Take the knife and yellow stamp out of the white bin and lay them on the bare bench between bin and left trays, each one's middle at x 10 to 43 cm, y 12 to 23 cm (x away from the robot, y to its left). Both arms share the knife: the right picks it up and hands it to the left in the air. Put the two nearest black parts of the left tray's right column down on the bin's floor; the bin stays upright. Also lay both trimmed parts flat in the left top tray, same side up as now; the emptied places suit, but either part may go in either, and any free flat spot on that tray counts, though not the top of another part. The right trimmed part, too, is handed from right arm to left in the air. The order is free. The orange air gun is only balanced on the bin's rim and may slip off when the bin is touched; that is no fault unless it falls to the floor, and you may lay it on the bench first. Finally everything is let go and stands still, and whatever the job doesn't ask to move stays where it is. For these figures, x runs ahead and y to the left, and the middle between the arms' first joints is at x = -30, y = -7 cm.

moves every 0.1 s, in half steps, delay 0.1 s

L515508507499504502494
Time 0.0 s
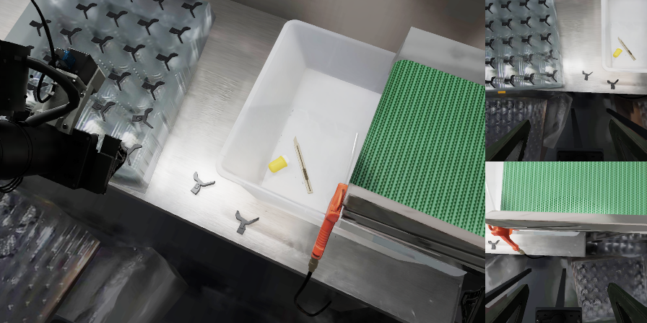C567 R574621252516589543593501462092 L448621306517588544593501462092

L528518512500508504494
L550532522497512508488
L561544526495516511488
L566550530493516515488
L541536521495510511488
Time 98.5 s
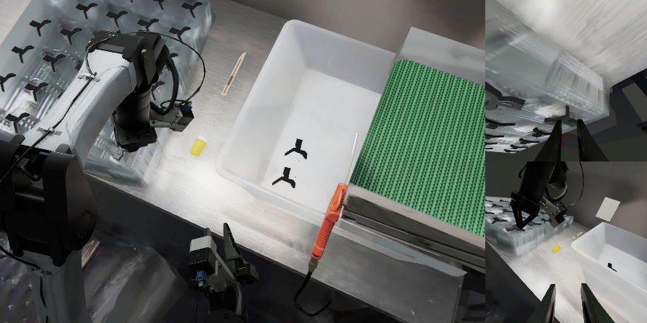C567 R487665289485512598595475518031 L442672333479597491537500407019

L516406477514504459500
L523442479506506471500
L523460486505506480500
L518462490506504487500
L514462490506502490500
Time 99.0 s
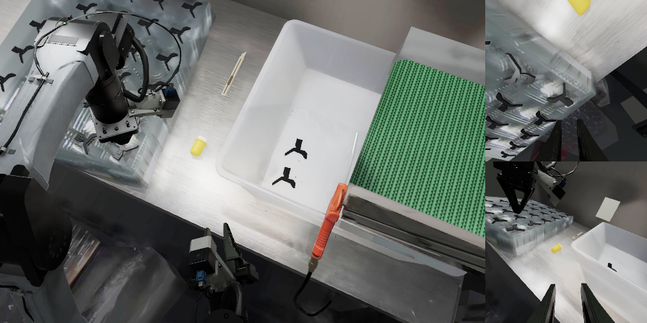C567 R487665289485512598595475518031 L442665331493600494536497407019

L511462490508502491500
L510462492509500494500
L508462491509500494500
L508462491507500493500
L508462491507500493500
L510462492509500494500
L510462492509500494500
L510462492509500494500
L508462491509500494500
L508462491509500494500
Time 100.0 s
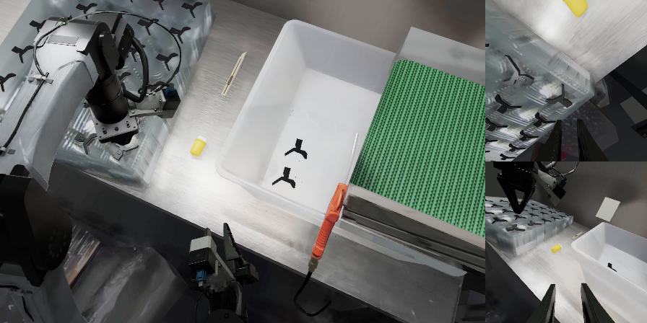C567 R487665289485512598595475518031 L443665331494600494536497407019

L508466491506500494500
L507472493506500494500
L507474493505500496500
L506474494505500496500
L506474494505500496500
L506474494505500496500
L506474494505500496500
L508474495505500496500
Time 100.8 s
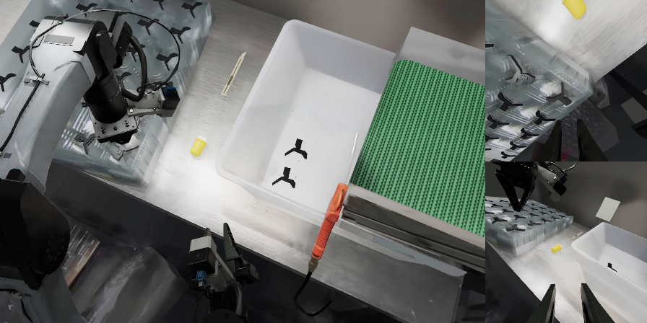C567 R487665289485512598595475518031 L443663330495600495536497407019

L507476497508500495500
L506480501507500497500
L504486500
L504490500
L504492500
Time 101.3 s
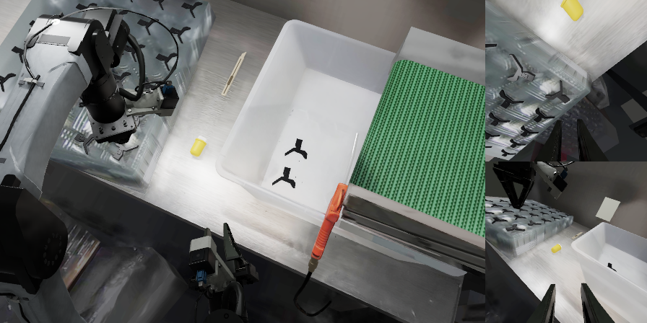C567 R487665289485512598595475518031 L443661330496600497536498407019

L504490500
L504492500
L504492500
L504492500
L503492499
L503492499
L503492499
L503492499
L503492499
L502492501
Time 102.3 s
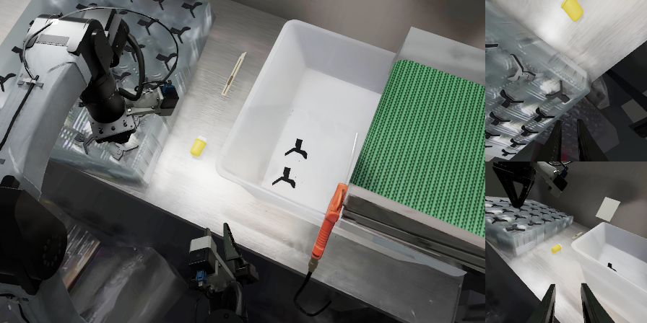C567 R487665289485512598595475518031 L443661330496600497536498407019

done
